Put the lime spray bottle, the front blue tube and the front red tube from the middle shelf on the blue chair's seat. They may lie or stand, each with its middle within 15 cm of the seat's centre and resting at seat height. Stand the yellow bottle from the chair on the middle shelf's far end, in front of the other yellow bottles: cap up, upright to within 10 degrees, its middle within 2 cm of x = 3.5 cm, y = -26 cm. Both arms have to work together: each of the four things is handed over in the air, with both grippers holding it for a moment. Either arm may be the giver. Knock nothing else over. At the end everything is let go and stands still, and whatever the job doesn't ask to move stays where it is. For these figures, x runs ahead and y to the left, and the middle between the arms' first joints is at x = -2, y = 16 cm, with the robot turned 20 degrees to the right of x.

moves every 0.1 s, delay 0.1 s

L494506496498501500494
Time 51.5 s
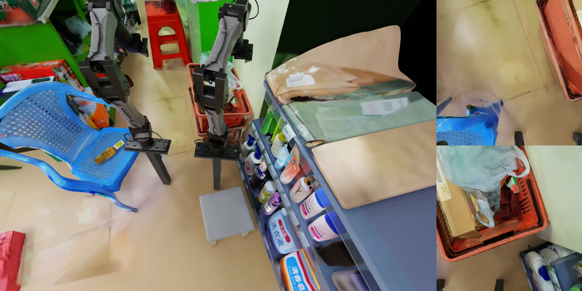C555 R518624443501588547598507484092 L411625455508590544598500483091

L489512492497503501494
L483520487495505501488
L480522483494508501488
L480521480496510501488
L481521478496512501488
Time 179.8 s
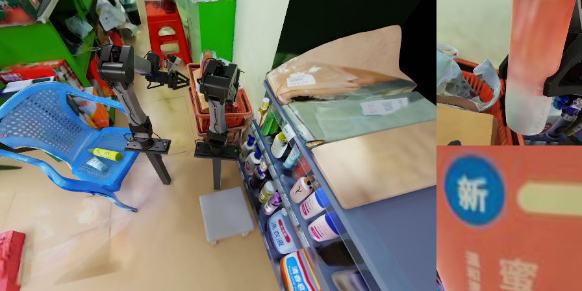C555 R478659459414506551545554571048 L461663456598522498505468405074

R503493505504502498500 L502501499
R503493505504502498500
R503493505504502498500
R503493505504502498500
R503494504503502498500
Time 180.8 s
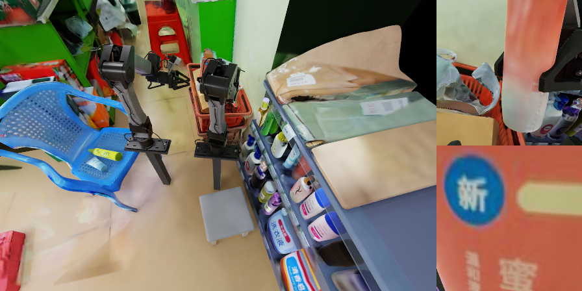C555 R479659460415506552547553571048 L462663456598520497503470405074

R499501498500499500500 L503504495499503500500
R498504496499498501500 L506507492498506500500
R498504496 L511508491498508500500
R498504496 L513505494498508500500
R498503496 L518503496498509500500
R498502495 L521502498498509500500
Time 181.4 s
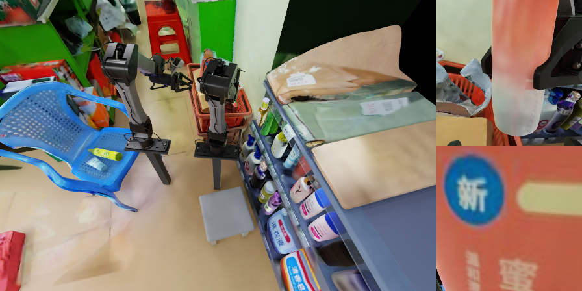C555 R479659460415506552547553571048 L466666454597520488494471404074

R498502495 L524503498498508500500
R498503495 L522503497498507500500
R498503495 L516501499498504500500
R497502495 L513500502498502500500
R498503495 L511499502
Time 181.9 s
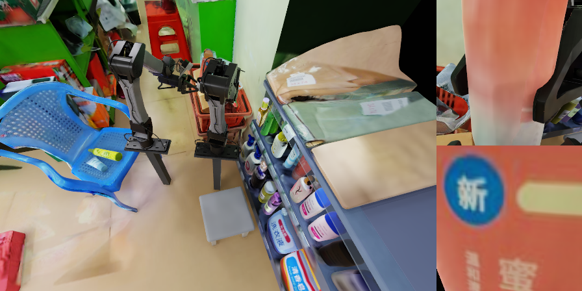C555 R479659460415506552547553571048 L474668451595520478484470406074

R498503495 L511500501498501501500
R497503495 L507502500
R498503495 L506504499497500502500
R498503495 L505505499497499502500
R498503495 L506506499497499502500
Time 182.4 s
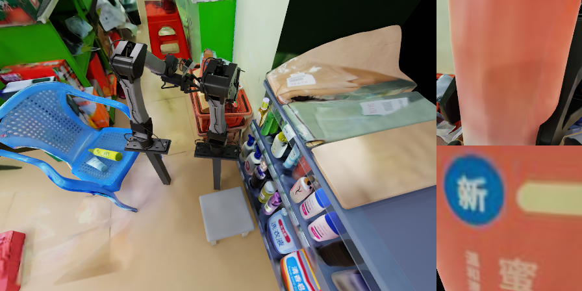C555 R479659460415506552547553571048 L478667451595519475481472406074

R498503495 L505508497496499502500
R497503495 L504508497496499502500
R498503495 L502508498496498503500
R498503495 L501507499496498503500
R498503495 L499507500497498503500
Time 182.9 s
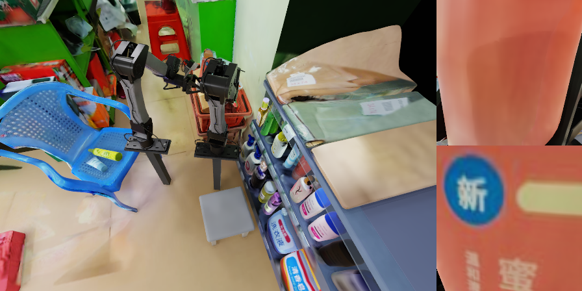C555 R479659460415506552547553571048 L480668450595518474480471407074

R497503495 L499506501497498503500
R498503495 L499507501497498503500
R498503495 L499507501497498503500
R497503495 L499507501497498503500
R498503495 L499507501497498503500
R498503495 L499507501497498503500
R498503495 L499507501497498503500
R497503495 L499506501497498503500
R497503495 L499505500498498503500
R498503496 L499505500499498502500
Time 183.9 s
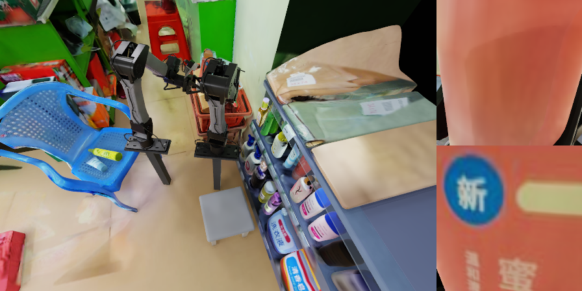C555 R479659460415505552547552571048 L480668450595518474480469407074

R498503496 L499504500
R498503496 L499503501
R498503496 L499501502
R498503496 L499502502
R498503496 L499502502
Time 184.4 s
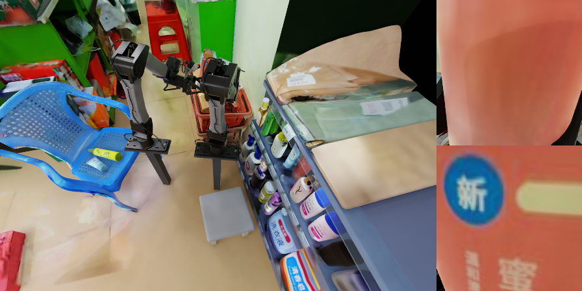C555 R479659460414505551546552572048 L480669449595518474481467407074

R499503497 L499502502
R499503498 L499502502
R499502498 L499502502
R499502498 L500501502
R499501498
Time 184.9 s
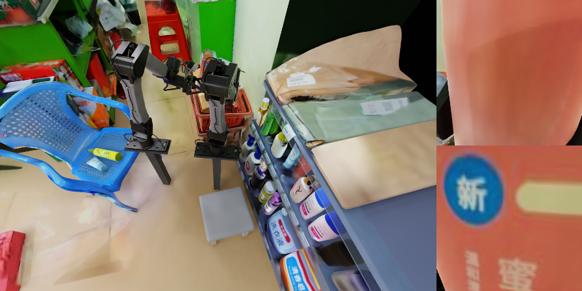C555 R478659460414505551546553572048 L480669450595519475482468407074

hold
hold
hold
L499500500500500500494
L500499500500500500494
L500499500500500500488
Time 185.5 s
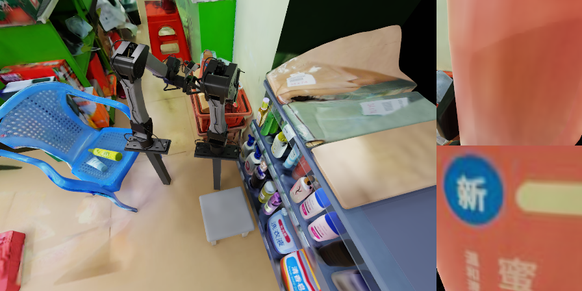C555 R478660459414505551545553571048 L480670450595520475482468407069

L499499500500500500488
L499499500500500500488
L500499500500500500488
L500499500500500500488
L499499500500500500488
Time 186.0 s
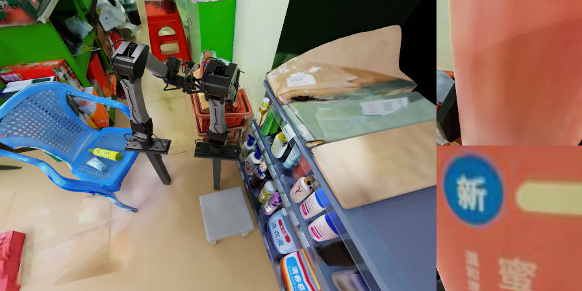C555 R478660459414505551545554571048 L480670450595520475483468407046

L500499499500501500488
L500498499500501500488
L500498499499500500494
L500498499499500500494
L500498499499501500494
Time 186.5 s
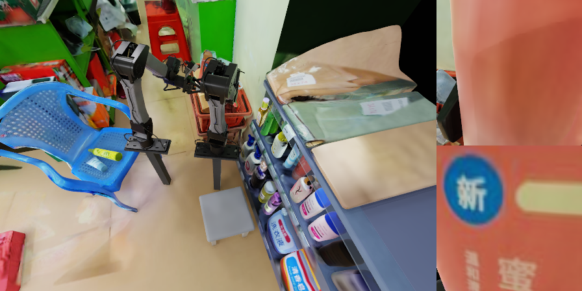C555 R478660459414505551545554571048 L480670450595520475483468407045

L500498499500501500504
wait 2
R500499501500500500516 L500498500
R500499501500500500516 L500498500
R501499501500500499510 L500498500
R502500501 L500496501
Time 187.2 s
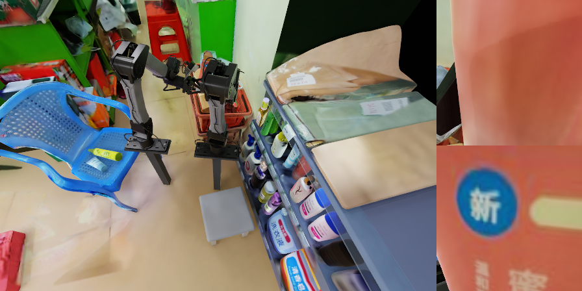C555 R478659459414505550545553572063 L479671450595521475483466407045

R502501502 L501495501
R502501502 L501495501
R512500496500502500500 L501495501
R522500489500503500500 L501495501
R529499484500507500500 L501495502
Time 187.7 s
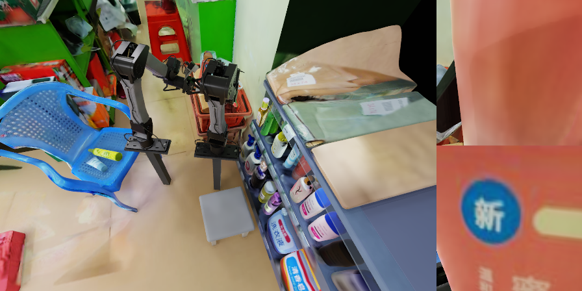C555 R480659458414505551546553571063 L479671449594522475483467407045

R531501479499509500500 L500495502
R523507481496508501500 L498493502
R517509485495507502500 L496491503501501497500
R511511489494505503500 L493488505502501496500
R509512491494505503500 L491485505503502495500
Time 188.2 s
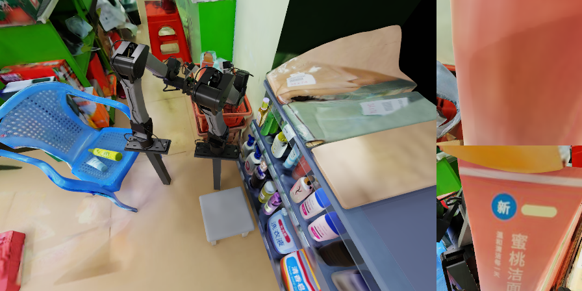C555 R489656452421504561554550568063 L479671448594522474483465408045

R506510495495503502500 L486481507503500495500
R504509497495502502500 L481479506501499494500
R503508498496502502500 L475480501497496496500
R504508498496502502500 L470479499494493497500
R504508498496502502500 L465476496493490498500
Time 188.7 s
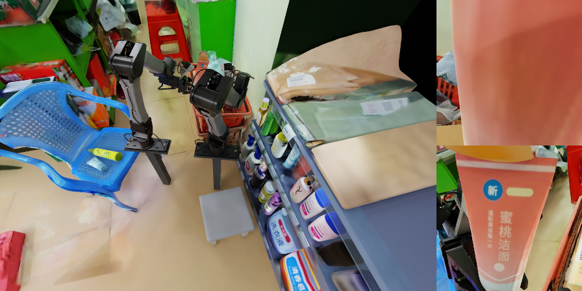C555 R490657451422505562555551566063 L470671451595524481491462408045

R504506499497502501500 L462473494493488500500
R504506499497502501500 L459474490492486501500
R504507499497502501500 L457479487489485503500
R504507499496502502500 L456484485487484504500
R504507499496502502500 L457487483486483505500
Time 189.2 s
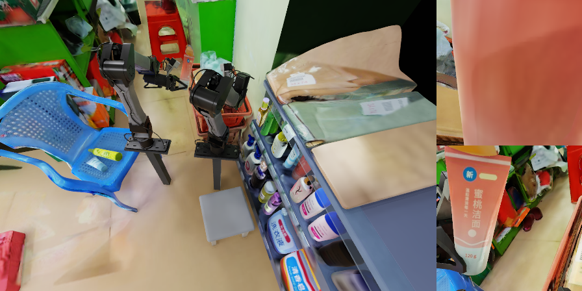C555 R490657451422505562555551566063 L453665451596529499514452413045

R504507499496502502500 L458488480485482505500
R504507499496502502500 L460488478485481505500
R504507499496502502500 L461488479485481505500
R503507499496501502500 L462489478485480505500
R502506499497501501500 L464491477484480504500
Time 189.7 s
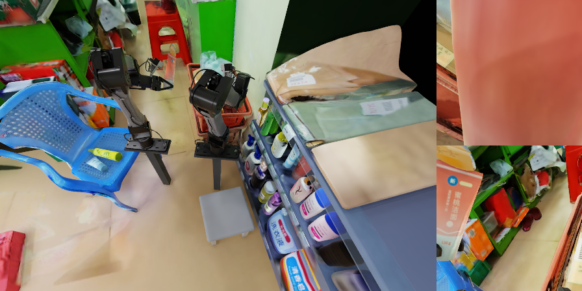C555 R490657451422505563556552565063 L437662447590539518539444427045

R501505500 L465492475483479504500
R501504500 L467493475483479504500
R501503500 L469494474483479504500
R501503500 L471495474483479503500
R501503500 L472495473483479503500
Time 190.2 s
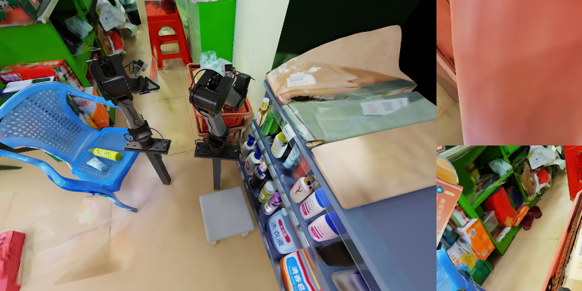C555 R490658451422505563555553564063 L420661440576553537565439454045

R501503500 L472496473484479503500
R501503500 L473496473484479503500
R501502500 L473496473485478504500
R500502500 L474495473485478504500
L474495473486478505500
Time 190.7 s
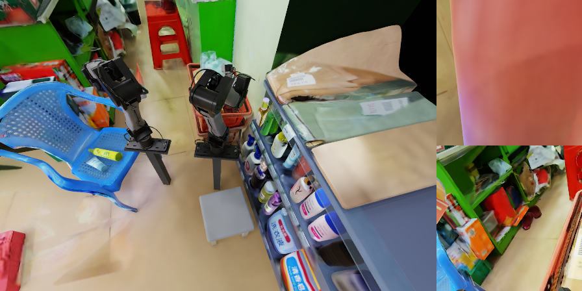C555 R491658451423505563556553564063 L408663432559567546579440487045

L473495474486479505500
L472496474486479505500
L472496474486479506500
L472498473486478506500
L473499473486478507500
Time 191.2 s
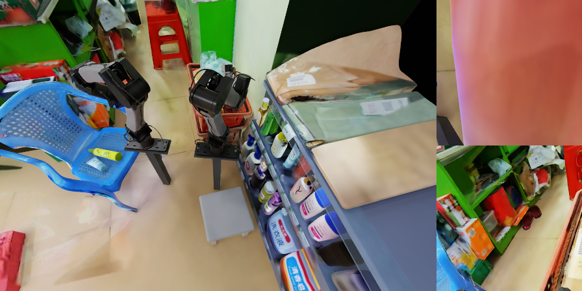C555 R490658451423505563556553564063 L397665424542578547582446517045

L472501473486478507500
L470503473485478507500
L468508474485478508500
L465511474485478509500
L465518475484478509500
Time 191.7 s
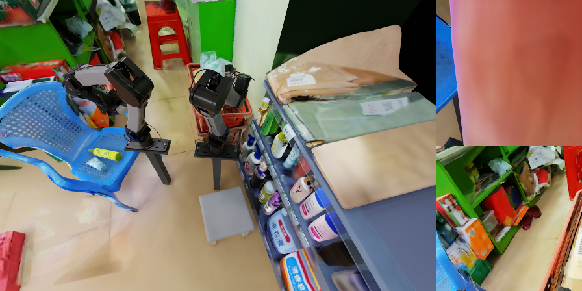C555 R490658451423505563556553564063 L387669415524589539576458548045

L466525475484478507500
L475521481487484505500
L477526482487484504500
L476529483487484504500
L480527485488486503500
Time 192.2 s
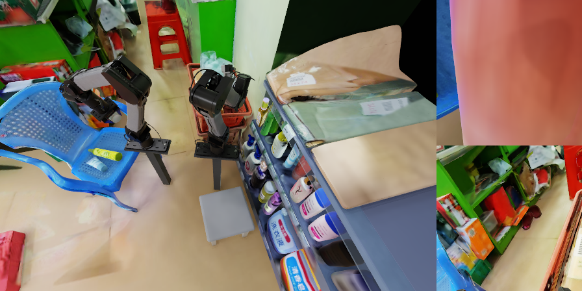C555 R490658451423505563556553564063 L379680409514596525566472570045

L479531487488487504500
L478534488488487505500
L481533490489488504500
L482535491488489504500
L482536494488490505500
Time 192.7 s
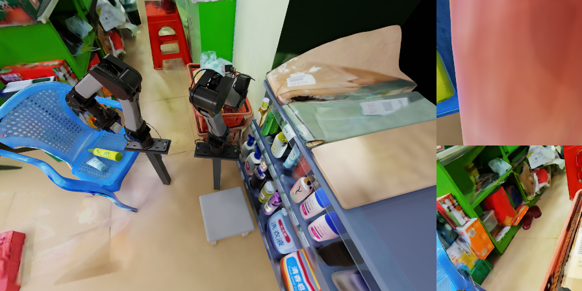C555 R490658451423505563556553564063 L375692406512598514556481581045

L485530496490491506500
L486531496491492506500
L486533497491492506500
L487537497492493505500
L489537497494494505500
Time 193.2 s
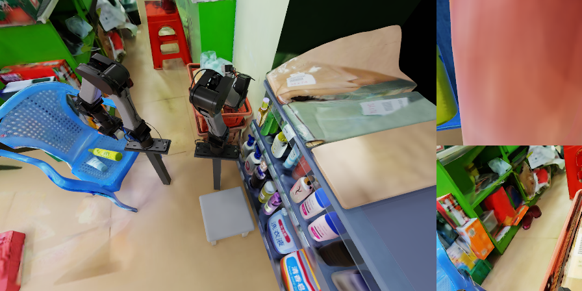C555 R491658451423506563556553564063 L375707406513599504550490586045

L488531498497496506500
L487527499498497507500
L488524500499498506500
L490522499499499505500
L492518499498499504500
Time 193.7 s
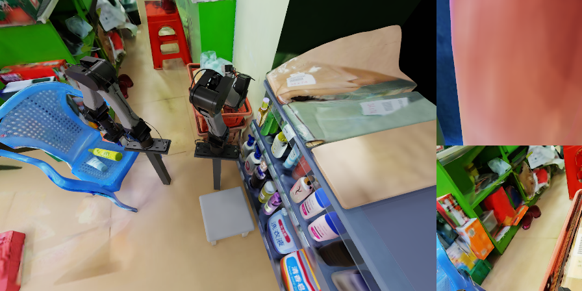C555 R491658451423506563556553564063 L374720405511599503548492587045

L493515498498499504500
L494512497498499503500
L496510497498499503500
L498509496497499502500
L499508496497499502500
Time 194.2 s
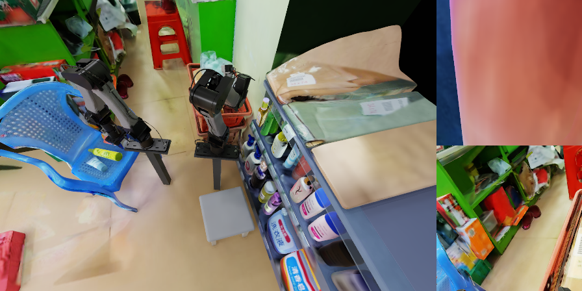C555 R491658451423506563556553564063 L373724406510599503548492587045

L499506496497499501516
L499503496497499501516
L500503495497499501511
L503503497
L503503497
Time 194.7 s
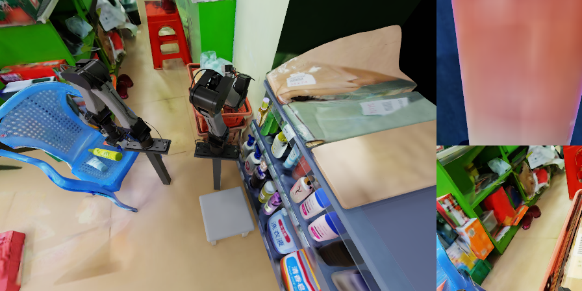C555 R491658451423506563556553564063 L372724405508600501548495587060

L503503497
L504494497
L504485497
L503471498
L503462498
L504460497
L505470497498499497500
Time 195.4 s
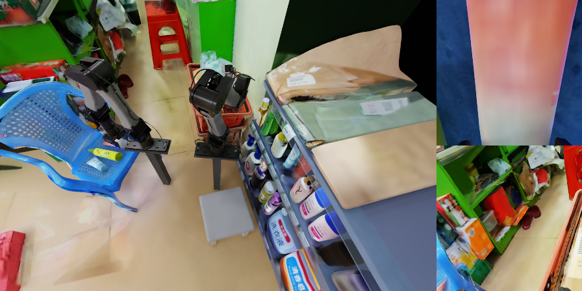C555 R491658451423506563556553564063 L371716406505600503548495587060

L507475496498499496500
L507477496498499496500
L504477497498499498500
L500477498
L500480498
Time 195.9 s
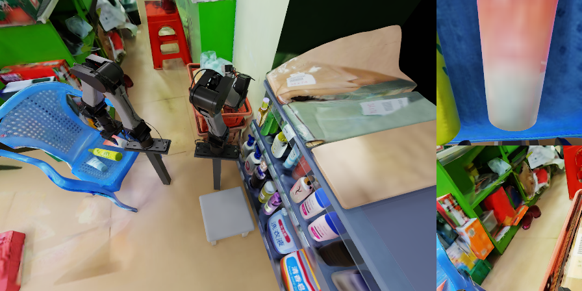C555 R491658451423506563556553564063 L372709405508600502548495588060

L501482498
L500483498
L499482499
L498483499
L498485499
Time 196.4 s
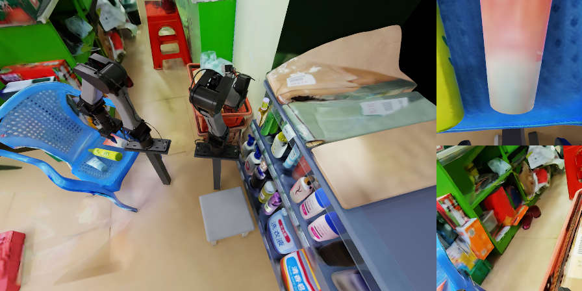C555 R491658451423506563556553564063 L373706405509600501548495588060

L499488499
L499490499
L498491499
L497491500
L497491500
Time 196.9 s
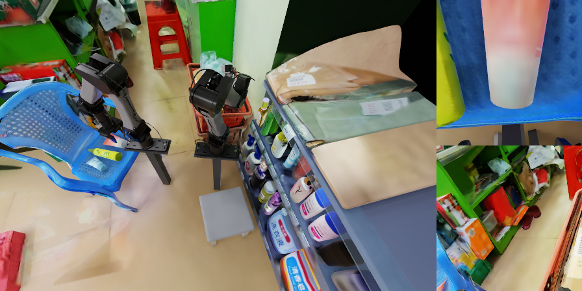C555 R491658451423506563556553564063 L373705405509600501548495588060

L497491500
L497491500
L497491500
L497492500
L499495500
L500498499
hold
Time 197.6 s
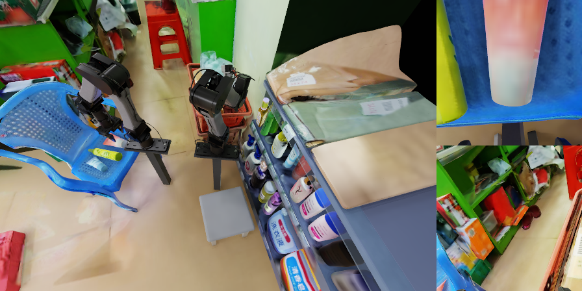C555 R491658451423506563556553564063 L373703405508600501547495588060

hold
hold
hold
hold
hold
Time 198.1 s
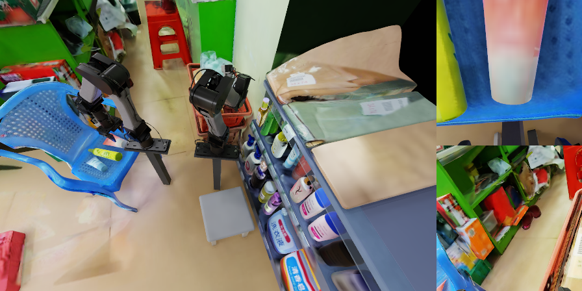C555 R491658451423506563556553564063 L373703405509600501547495588060

hold
hold
hold
hold
hold
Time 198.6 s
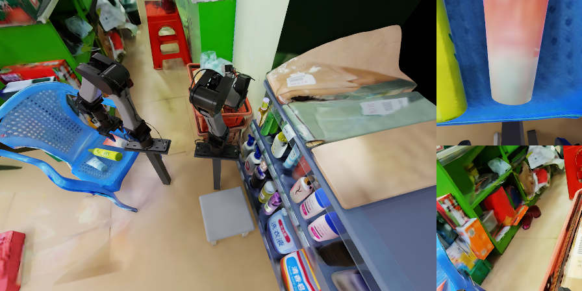C555 R491658451423506563556553564063 L373703405509600501547495588060

hold
hold
hold
hold
hold
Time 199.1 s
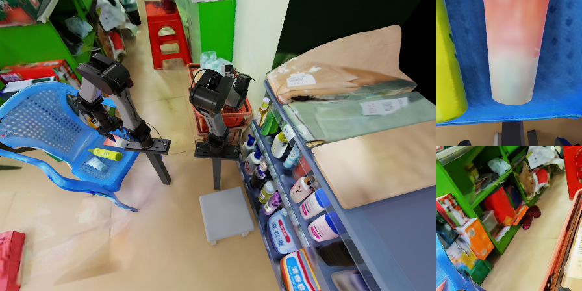C555 R491658451423506563556553564063 L373703405508600501547495588060

done
